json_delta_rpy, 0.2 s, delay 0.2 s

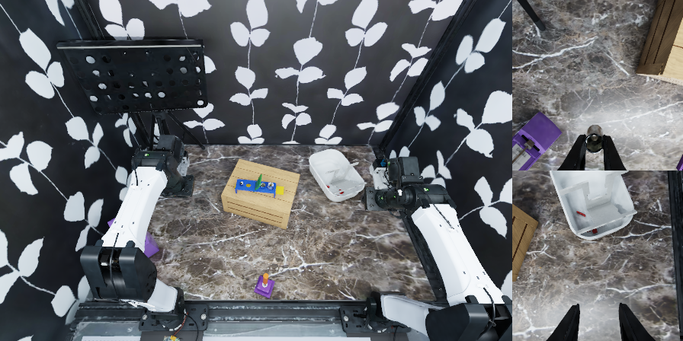R 295 -300 218, 51 1 -86, 1 -100 -1, 39. L 318 296 210, 29 -1 -96, -4 -100 0, 16. Camera -120 63 871, 63 0 -78, 1 -100 1

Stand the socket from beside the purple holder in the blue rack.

{"right": {"position": {"x": 0.1, "y": 0.7, "z": 0.0}, "rotation": {"roll": 0.3, "pitch": 0.0, "yaw": -0.2}, "grip": 0.44}, "left": {"grip": 0.09}}
